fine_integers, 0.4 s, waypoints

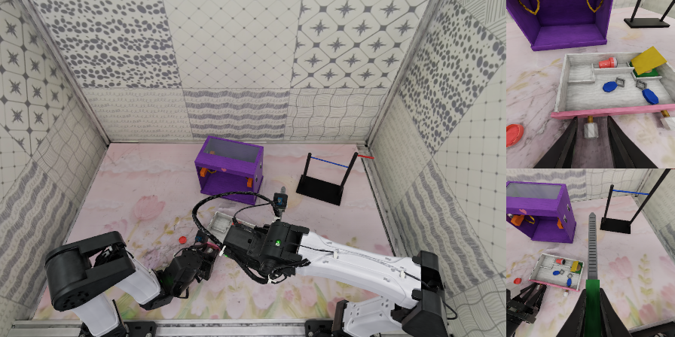R 201 -123 234, 71 -16 -69, -20 -98 2, 17. L 238 76 23, 75 -39 -53, -45 -89 2, 41. Camera -117 -56 884, 63 -1 -78, -1 -100 1
20100,-12295,23408,27858,-2713,11933,1743,23764,7631,2314,24879,-5765,13725,4073

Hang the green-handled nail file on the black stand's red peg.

22628,-10867,25359,29460,2702,11502,0,22136,8684,2688,25232,-5953,13459,4216
